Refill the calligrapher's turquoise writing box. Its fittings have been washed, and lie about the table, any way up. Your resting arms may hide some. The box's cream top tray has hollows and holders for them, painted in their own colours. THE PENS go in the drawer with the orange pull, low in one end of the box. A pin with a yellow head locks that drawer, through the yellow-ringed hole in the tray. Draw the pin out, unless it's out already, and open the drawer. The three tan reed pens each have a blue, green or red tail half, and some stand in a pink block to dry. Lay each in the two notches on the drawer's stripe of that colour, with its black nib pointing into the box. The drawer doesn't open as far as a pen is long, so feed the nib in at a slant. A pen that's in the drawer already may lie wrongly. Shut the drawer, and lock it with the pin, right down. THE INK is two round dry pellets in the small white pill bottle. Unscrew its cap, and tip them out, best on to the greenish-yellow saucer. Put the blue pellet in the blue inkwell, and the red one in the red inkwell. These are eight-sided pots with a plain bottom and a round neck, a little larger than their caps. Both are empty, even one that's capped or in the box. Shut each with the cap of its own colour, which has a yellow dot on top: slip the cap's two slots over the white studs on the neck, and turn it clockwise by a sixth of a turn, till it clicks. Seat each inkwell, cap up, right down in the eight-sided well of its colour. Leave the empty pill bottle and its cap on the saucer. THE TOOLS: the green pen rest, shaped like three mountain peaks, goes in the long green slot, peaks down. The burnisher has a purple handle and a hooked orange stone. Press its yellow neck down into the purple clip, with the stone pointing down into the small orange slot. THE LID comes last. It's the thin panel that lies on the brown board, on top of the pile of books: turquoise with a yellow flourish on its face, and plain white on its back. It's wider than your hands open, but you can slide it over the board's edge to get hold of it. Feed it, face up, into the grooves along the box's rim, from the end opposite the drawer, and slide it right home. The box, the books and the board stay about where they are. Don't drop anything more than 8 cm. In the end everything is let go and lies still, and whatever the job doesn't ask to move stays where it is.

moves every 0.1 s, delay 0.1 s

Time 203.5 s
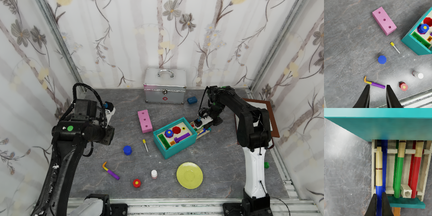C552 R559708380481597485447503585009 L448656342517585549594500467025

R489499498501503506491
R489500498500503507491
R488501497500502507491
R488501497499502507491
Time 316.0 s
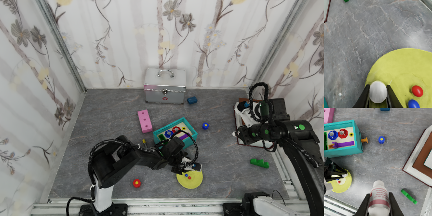C552 R578656343481586548593500537028 L538714329574568500469533411035

hold
hold
hold
L499496499
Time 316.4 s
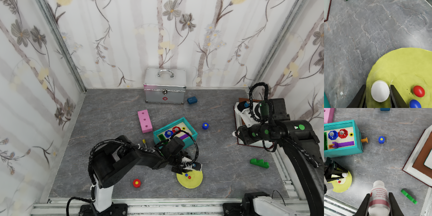C552 R578656343481586548593500537028 L538714330573568501470534411035

L498493499
L494483499
L491473498
L489461497
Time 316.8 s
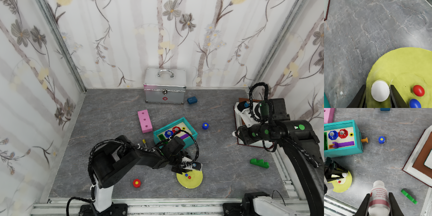C552 R578656343481586548593500537028 L537714329572570500468532411035

L490450498
L496454498501502503489
L500462496501504509489
L502483488501508522494
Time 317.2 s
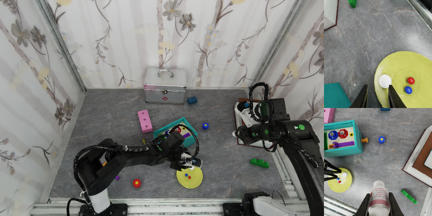C552 R578656343481586548593500537028 L537699331570572501467534412025

L499501480502510533500
L491518470503516544500
L478533465504518553500
L464535467505519554500
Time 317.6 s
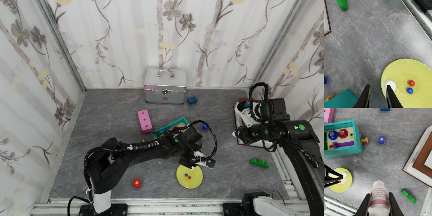C552 R578656343481586548593500537028 L544698326547588498448526419025

L457530470506520551500
L456520478505517540500
L461512485504513531500
L469505491502508520500
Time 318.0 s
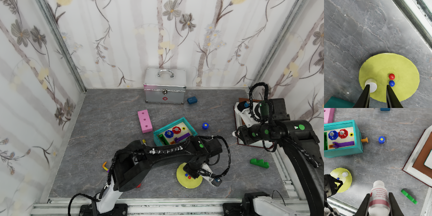C552 R578656343481586548593500537028 L538706318507600500427505432025

L478501495501504513500
L485500496499503508500
L489500496499502506500
L492501496499502504500
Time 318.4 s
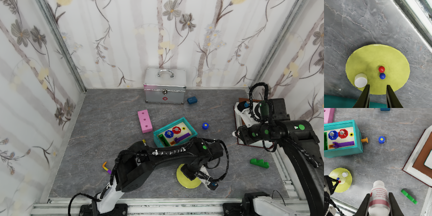C552 R578656343481586548593500537028 L535706318502600501426502433025

L493501496499501504500
L494501496498501503500
L496501496
L498500498
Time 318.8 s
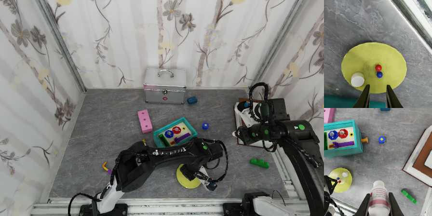C552 R578656343481586548593500537028 L533706318498600500425499434025

hold
hold
hold
hold
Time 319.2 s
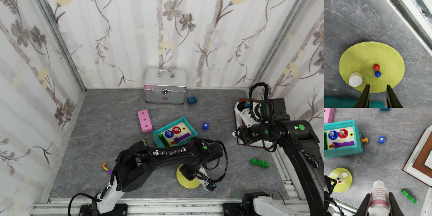C552 R578656343481586548593500537028 L533706318498600500425498434025

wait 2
L504512498500500499500
L508523498501500498500
L506530498
L501532497500500500500
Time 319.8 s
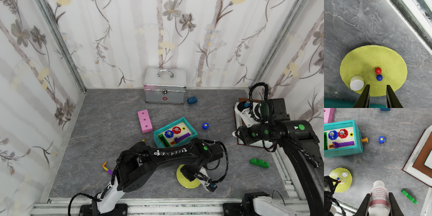C552 R578656343481586548593500537028 L534711317498600500424498435025

L500525500
L502517502
L502510502
L500507501
